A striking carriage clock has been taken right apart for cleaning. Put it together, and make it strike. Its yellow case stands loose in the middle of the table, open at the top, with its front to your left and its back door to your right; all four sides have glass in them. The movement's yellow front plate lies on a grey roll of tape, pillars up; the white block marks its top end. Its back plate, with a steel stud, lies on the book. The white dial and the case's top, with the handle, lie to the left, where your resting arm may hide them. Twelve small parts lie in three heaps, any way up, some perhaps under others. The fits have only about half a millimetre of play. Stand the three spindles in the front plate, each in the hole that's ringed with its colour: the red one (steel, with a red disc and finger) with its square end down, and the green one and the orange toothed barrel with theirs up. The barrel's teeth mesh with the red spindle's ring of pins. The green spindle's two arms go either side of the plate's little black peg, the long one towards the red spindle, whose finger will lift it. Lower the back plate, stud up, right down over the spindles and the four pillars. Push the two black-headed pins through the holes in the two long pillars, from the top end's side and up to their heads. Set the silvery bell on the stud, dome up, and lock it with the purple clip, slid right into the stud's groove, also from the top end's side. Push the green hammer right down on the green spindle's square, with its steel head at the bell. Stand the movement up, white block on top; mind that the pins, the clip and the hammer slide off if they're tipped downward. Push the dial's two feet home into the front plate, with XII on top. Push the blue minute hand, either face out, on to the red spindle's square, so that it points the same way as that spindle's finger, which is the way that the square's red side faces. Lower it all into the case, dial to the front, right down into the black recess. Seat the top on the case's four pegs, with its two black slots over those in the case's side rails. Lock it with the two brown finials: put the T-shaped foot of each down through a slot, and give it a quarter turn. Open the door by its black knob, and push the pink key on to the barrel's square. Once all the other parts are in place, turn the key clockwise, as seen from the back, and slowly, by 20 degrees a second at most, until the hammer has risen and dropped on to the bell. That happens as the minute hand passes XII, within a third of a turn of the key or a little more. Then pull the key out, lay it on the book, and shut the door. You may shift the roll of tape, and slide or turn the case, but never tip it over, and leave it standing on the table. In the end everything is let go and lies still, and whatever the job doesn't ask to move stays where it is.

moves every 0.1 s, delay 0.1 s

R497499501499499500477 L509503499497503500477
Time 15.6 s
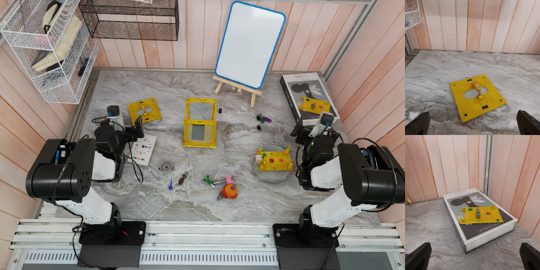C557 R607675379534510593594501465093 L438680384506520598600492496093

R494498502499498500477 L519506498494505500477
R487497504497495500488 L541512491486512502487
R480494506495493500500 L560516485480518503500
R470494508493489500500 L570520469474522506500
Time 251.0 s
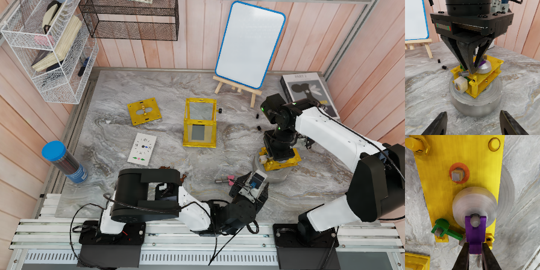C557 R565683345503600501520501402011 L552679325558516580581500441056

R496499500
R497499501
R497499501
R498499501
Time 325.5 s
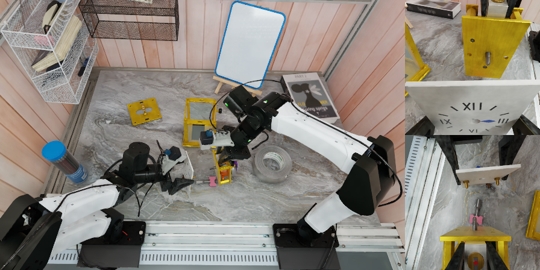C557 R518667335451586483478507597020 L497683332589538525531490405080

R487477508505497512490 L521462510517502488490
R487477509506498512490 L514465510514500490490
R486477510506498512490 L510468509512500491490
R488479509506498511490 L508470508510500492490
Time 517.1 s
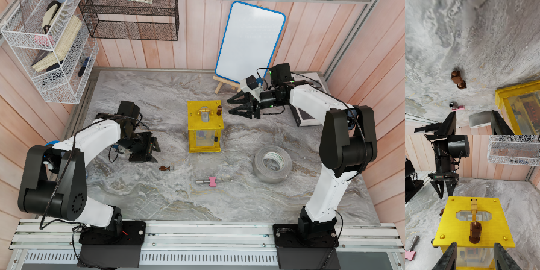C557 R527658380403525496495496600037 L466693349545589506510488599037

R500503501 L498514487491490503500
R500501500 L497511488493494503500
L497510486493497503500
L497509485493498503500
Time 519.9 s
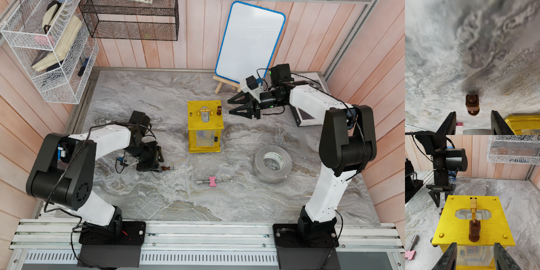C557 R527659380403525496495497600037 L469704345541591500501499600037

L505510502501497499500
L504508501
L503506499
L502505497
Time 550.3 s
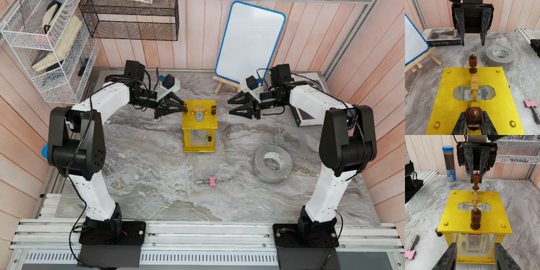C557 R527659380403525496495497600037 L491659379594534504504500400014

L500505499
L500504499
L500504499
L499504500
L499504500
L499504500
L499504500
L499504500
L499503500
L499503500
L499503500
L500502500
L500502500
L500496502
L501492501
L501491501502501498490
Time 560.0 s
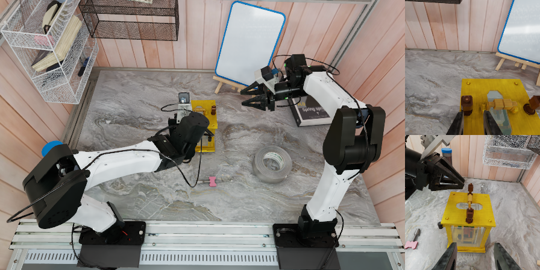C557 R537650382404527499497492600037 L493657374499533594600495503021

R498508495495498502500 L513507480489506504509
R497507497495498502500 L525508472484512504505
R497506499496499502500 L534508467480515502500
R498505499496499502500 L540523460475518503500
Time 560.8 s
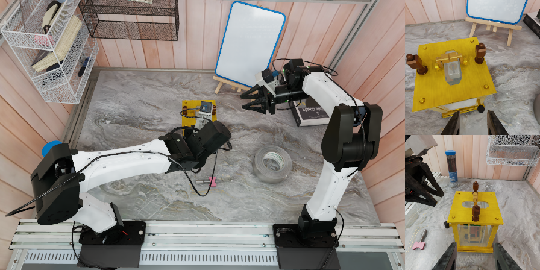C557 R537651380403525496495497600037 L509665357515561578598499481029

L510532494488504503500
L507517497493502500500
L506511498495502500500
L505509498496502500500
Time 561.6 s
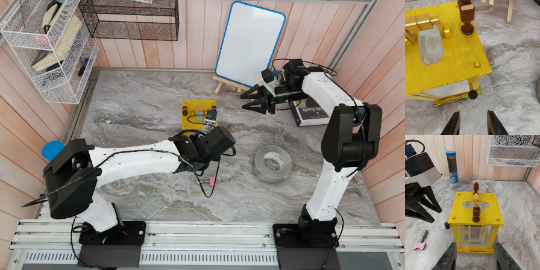C557 R537651380403525495495497600037 L511672355516567572598500478029

L502504499
hold
hold
hold
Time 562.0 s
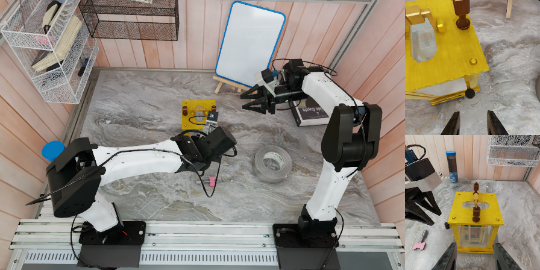C557 R537651380403525495495497600037 L512673355517569571597499477029

hold
hold
hold
hold
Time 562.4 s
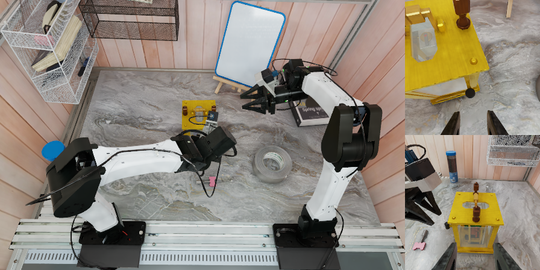C557 R537651380403525495495497600037 L512673355516569570597500477029

L500501502
L500503504
L501507509
L501510514500499500500
L502511517
L503511517
L505507514
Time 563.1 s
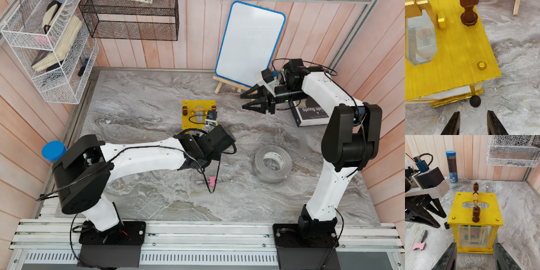C557 R537651380403525495495497600037 L511677359514570570598501480029

L506505512
L505504509
L504503507
L503501505
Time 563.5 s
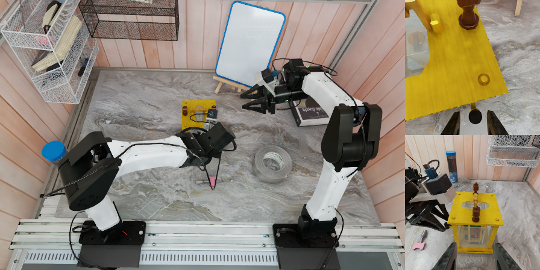C557 R537651380403525495495497600037 L512679361514570570598500480029

L502500503
L502500503501501500487
L501501503501501500487
L501501503501501500492
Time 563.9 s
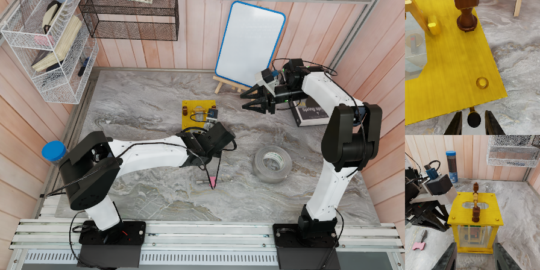C557 R537651380403525495495497600037 L513680362515570570598500480021

L501500502
hold
hold
L499502500500500500495
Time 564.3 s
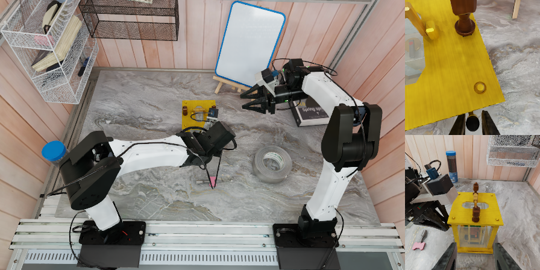C557 R537651380403525496495497600037 L513679363516569571598499479018

L499502499500500500495
L499502499
L500502498
L500502498
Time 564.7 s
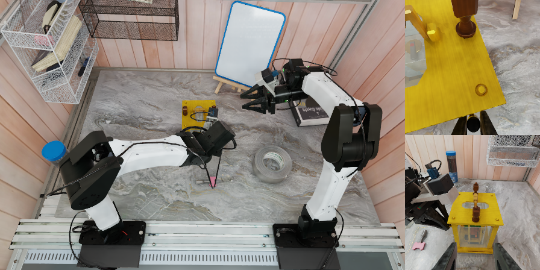C557 R537651380403525496495497600037 L513679363516569571598499479014

L500502498
L500502498
hold
hold
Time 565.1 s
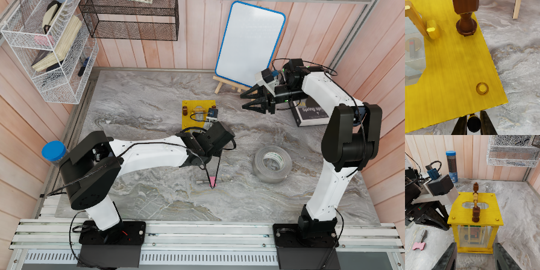C557 R537651380403525495495497600037 L513680363516569571598499479014

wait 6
L501499498500503500500
L503499496500507500500
L503498491500514500500
L503494487501520499500
L502488483502526498500
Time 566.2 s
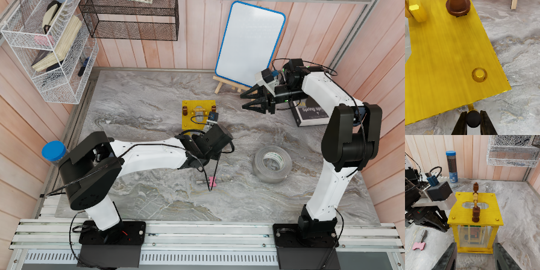C557 R537651380403525496495497600037 L512683360519571568596501472014

L501484483503528497500
L500484484503529497500
L499487483503530497500
L497489483503531498500
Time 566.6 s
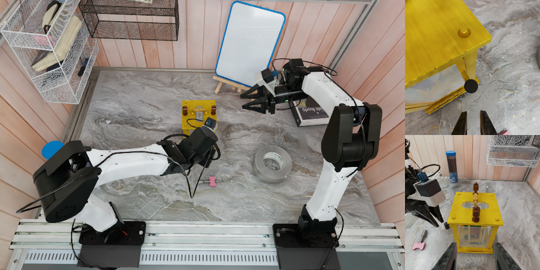C557 R537651380403525496495497600037 L509682354537572559585500447014

L496490482503532498500
L495489483503533497500
L494489483503533497500
L493489483503533497500
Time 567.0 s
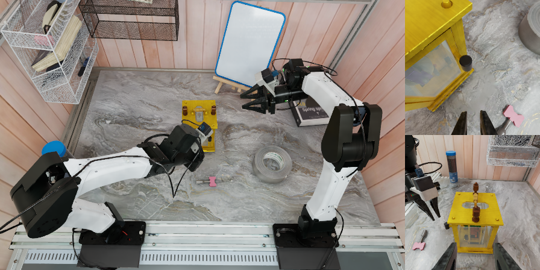C557 R537651380403525496495497600037 L504682350549572549570500429014

L492491481503534497500
L489494481502534498500
L487496480502535499500
L486495481502535499500
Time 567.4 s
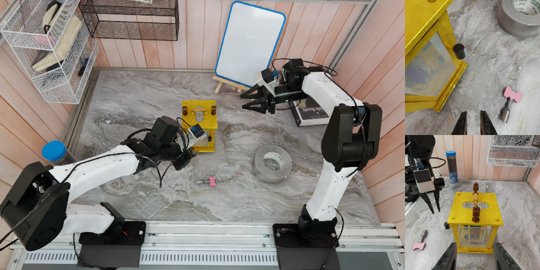C557 R537651380403525496495497600037 L499682348561571535549500413014

L486493481502535498500
L487490485502535497500
L488489488501535496500
L487490489501535496500
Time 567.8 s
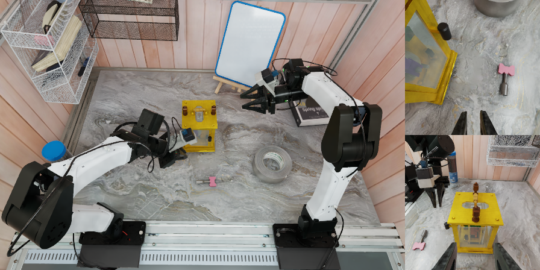C557 R537651380403525496495497600037 L491683347567572517524501403014

L486490489500534496500
L485489489500533495500
L485488491499532495500
L487488493498530495500
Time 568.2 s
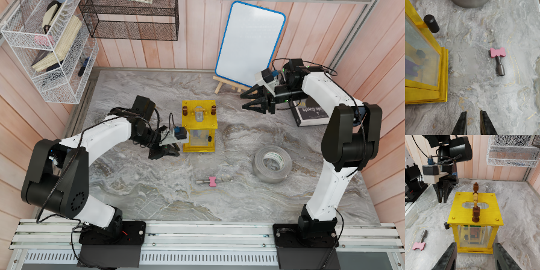C557 R537651380403525496495497600037 L485683349568573498496501400014

L489488495498527495500
L493489495497520495500
L496489495497513495500
L499488492496507495500
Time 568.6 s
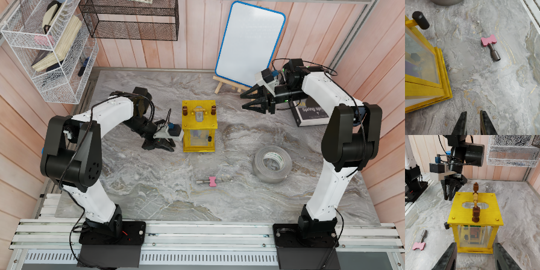C557 R537651380403525496495497600037 L481683352565573482471502404014

L501488492496504495500
L502489492496502495500
L503489494496501495500
L503490495496500496500
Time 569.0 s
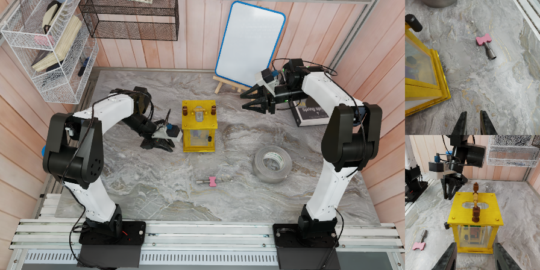C557 R537651380403525496495497600037 L480682352565573480468503405014

L503490495495500496500
L502491496496500496500
L502494496497500497500
L501497497
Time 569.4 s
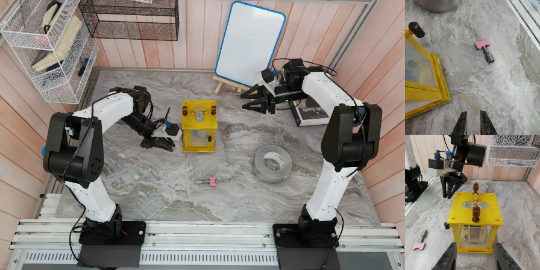C557 R537651380403525496495497600037 L481680351567571478468501405014

L501499498
hold
hold
hold
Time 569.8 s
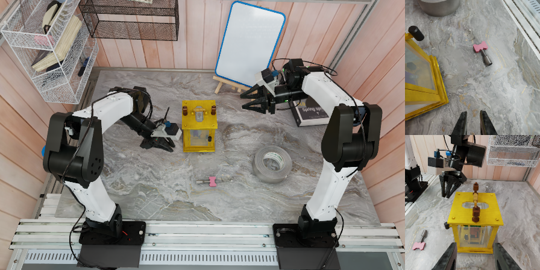C557 R537651380403525496495497600037 L481680350568570477468500405014

L500500500
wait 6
L500500500500500500514
L500500500500500500514
L500500500500500500509
hold
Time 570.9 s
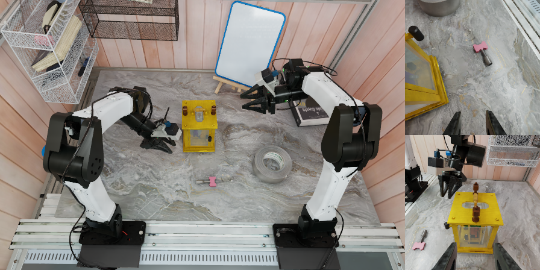C557 R537651380403525496495497600037 L481680350568570477468500405026

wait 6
L503491500499499503500
L505483499497498506500
L512465500494490518500
L517453498491483530500
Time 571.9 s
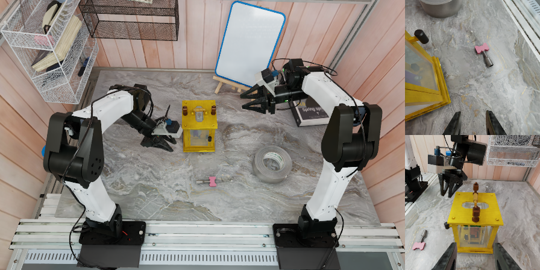C557 R537651380403525496495497600037 L482677351567571477469499405026

L522447498493467540500
L521450498496453545500
L517467500502437540500
L514480506510426533500
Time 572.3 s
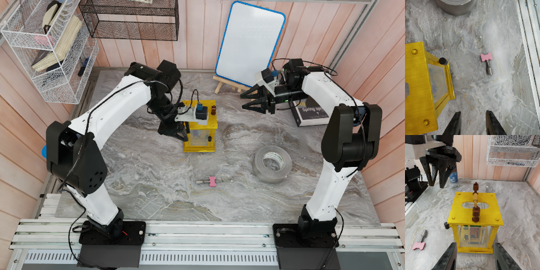C557 R537651380403525496495497600037 L497657350542591492497492400026

L512498513519417518500
L517502523530413505500
L521509528536415489500
L524513532540418476500
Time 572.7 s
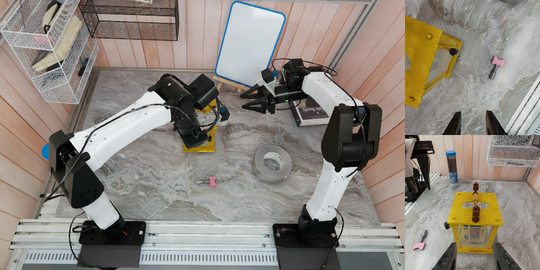C557 R537651380403525496495497600037 L502660346519596519549507413026

L523514535538430469500
L522508537536442465500
L518502540531456467500
L514500539526467471500
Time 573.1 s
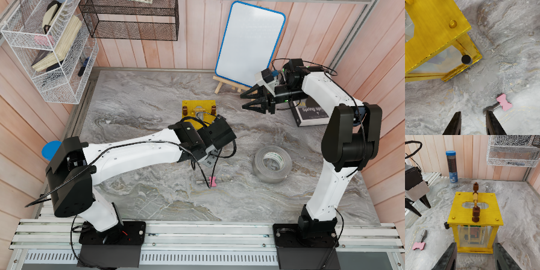C557 R537651380403525496495497600037 L508674348512583555591513462026

L512495534520478479500
L510494528515485485500
L507491523512490491500
L502494517510492494500
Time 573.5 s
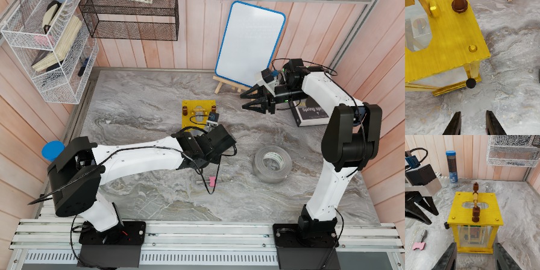C557 R537651380403525496495497600037 L511675353516575564597502475026

L499495513508493497500
L497496512507494498500
L497496511507494499500
L497496511507494499500
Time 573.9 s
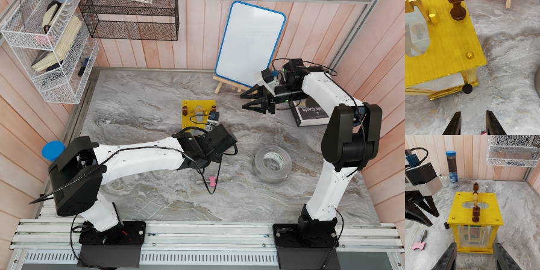C557 R537651380403525496495497600037 L513674354517573566597499476026

L496497510506495499500
L496498507504496500500
L497498505503497500500
L498498503
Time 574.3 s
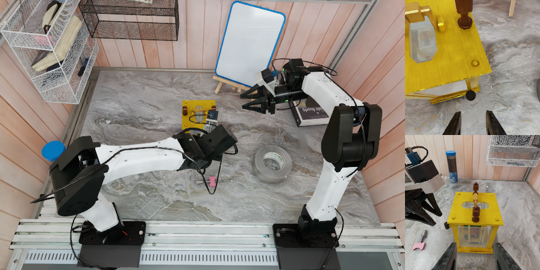C557 R537651380403525496495497600037 L512674356515570570598499480026

hold
hold
hold
hold
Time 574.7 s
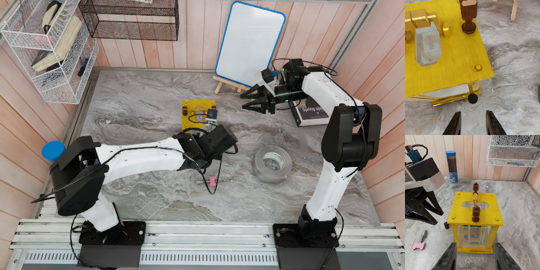C557 R537651380403525496495497600037 L512673357514569571598499481026

L500503501
L501506503499502501500
L502512508499503501500
L503517512498504501500
L505517512498505500500
L508514510498505500500
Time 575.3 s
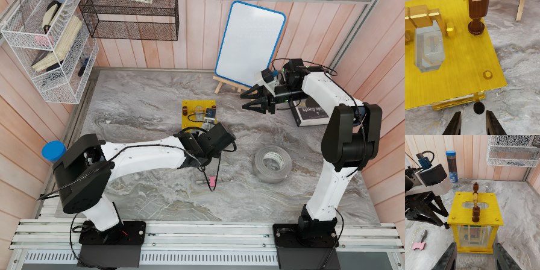C557 R537651380403525496495497600037 L511676361512569571599500483026

L508510505499505500500
L507508502499505500500
L507505500499505499500
L506503499498505499500
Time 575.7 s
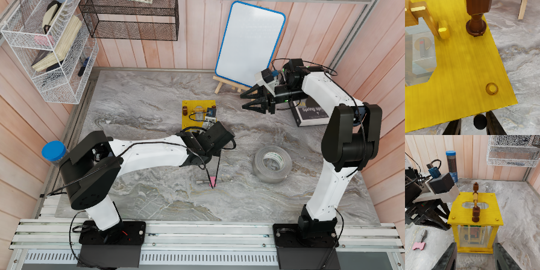C557 R537651380403525496495497600037 L511679363513569572598500482026

L506502498498504500490
L506502497498504500490
L505502497498504500493
L502502497499503502500
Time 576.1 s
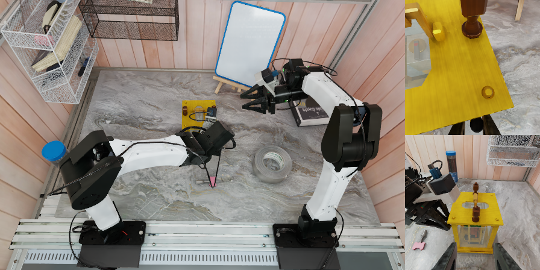C557 R537651380403525496495497600037 L512680364515569571598499481018

L502502497499503501500
L502502497
L502502497498502500492
L501502498499501500492
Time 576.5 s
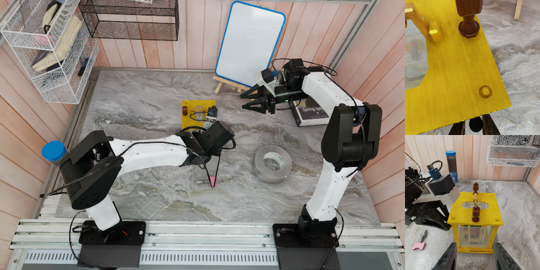C557 R537651380403525496495497600037 L513680363516569571598499479016

L501501498
hold
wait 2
L499501500499500501494
L499501499499500501494
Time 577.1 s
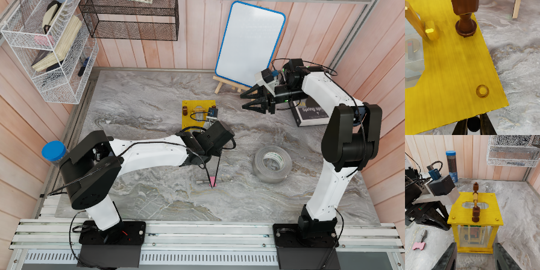C557 R537651380403525496495497600037 L513680363516569570598499479013

L499501499499500501495
hold
hold
hold
